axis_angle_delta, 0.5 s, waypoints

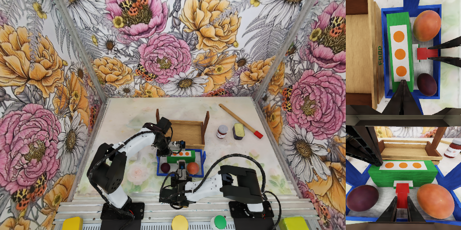R 183 23 43, 90 -3 -43, -3 -100 1, 20. L 259 79 83, -2 -39 -92, -100 7 -1, 0. Camera -126 71 889, 63 -1 -78, -1 -100 0

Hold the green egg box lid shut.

right position: 0.9 0.0 -0.1; rotation: 0.64 -0.72 -0.26 1.7; gripper: 0.0
left position: -0.2 -0.8 -0.4; rotation: -0.96 0.20 -0.20 2.2
